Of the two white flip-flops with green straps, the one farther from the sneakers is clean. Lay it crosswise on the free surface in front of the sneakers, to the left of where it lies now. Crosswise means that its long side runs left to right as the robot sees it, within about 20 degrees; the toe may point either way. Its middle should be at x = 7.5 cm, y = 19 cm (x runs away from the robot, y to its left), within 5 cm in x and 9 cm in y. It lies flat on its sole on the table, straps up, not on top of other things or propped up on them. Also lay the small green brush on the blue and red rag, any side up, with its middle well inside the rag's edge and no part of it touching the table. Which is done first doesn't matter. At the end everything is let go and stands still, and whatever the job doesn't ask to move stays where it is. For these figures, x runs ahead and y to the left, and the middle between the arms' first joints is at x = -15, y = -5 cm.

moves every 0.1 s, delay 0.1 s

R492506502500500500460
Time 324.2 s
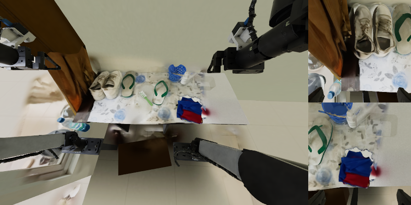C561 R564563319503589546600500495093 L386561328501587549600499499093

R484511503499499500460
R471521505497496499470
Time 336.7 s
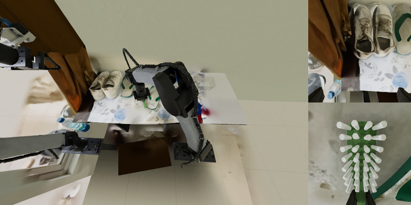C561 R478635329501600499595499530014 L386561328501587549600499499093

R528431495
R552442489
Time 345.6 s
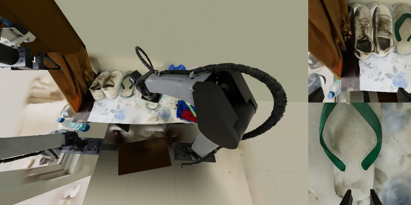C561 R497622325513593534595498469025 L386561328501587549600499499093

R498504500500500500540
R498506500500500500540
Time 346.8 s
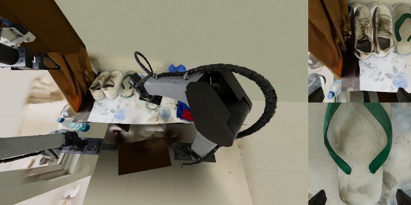C561 R494626326511592536595501469092 L386561328501587549600499499093

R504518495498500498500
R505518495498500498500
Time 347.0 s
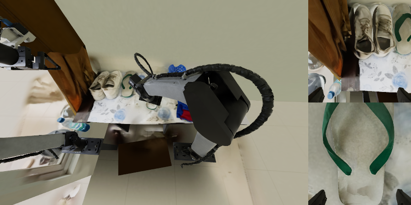C561 R494627326511592536595501469092 L386561328501587549600499499093

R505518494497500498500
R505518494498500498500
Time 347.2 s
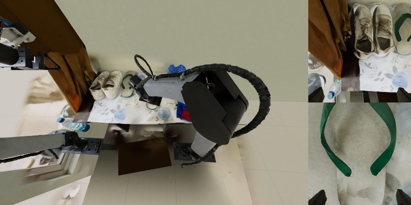C561 R494629326511592536595501469092 L386561328501587549600499499093

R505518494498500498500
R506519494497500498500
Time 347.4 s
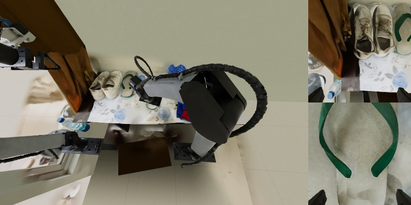C561 R494630326511592536595501469092 L386561328501587549600499499093

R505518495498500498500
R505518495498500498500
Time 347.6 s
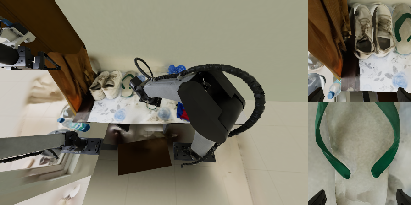C561 R494631326511592536595501469092 L386561328501587549600499499093

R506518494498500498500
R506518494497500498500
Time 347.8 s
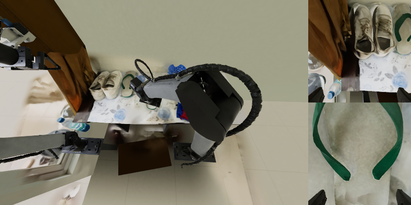C561 R493633326511592537595501469092 L386561328501587549600499499093

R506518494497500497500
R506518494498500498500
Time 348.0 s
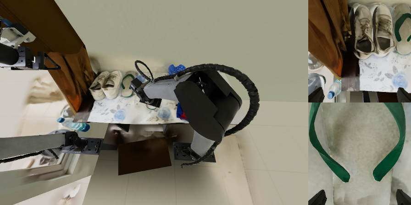C561 R493634326511592536595501469092 L386561328501587549600499499093

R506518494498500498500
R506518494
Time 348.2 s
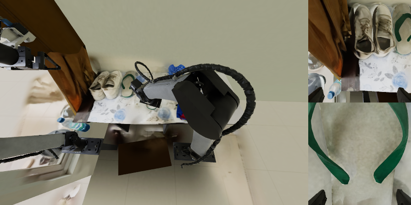C561 R494635326511592536595500469092 L386561328501587549600499499093

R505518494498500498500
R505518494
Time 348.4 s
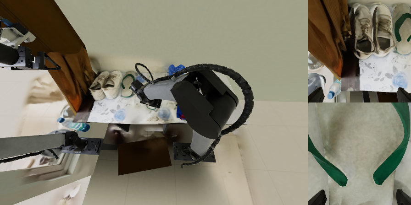C561 R494637326512592536595500469092 L386561328501587549600499499093

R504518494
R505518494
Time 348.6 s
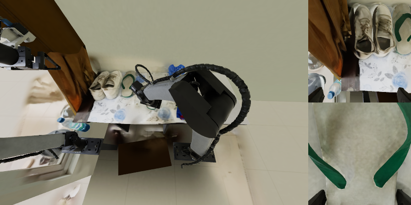C561 R494638326512592536595500469092 L386561328501587549600499499093

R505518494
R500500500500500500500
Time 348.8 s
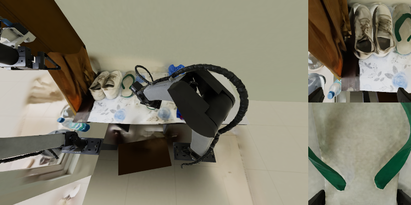C561 R494638326512592537595500469092 L386561328501587549600499499093

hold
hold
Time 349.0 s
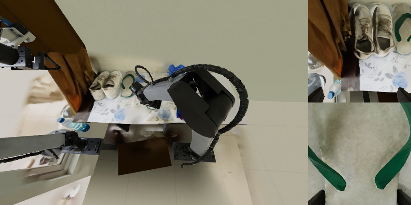C561 R494638326513592538595500469092 L386561328501587549600499499093

hold
R500501499500500500460
R500501499500500500460
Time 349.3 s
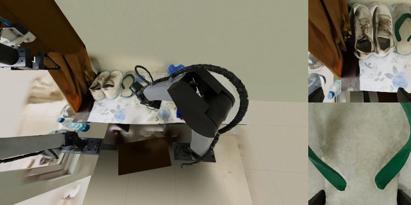C561 R494638326513592538595499469085 L386561328501587549600499499093

R500501500500500500460
R500501500500500500460
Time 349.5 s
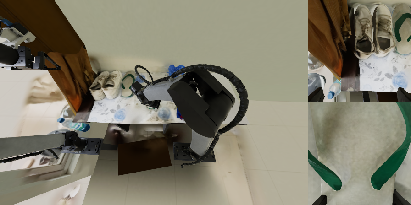C561 R494638326513592537595499469077 L386561328501587549600499499093

R500501500500500500460
R500501500500500500460
